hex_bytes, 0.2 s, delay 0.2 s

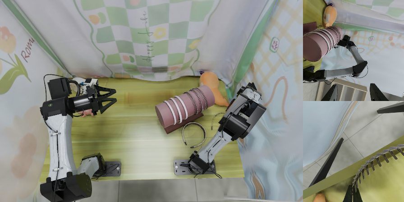R 414 941 390, -2 100 3, -58 2 -82, 3. L -160 605 332, 92 18 35, 9 -96 26, 47. Camera 954, -2 89 45, 100 2 0

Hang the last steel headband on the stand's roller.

7E080A69684980E7AAFFF7F58038097F67E47B47AC
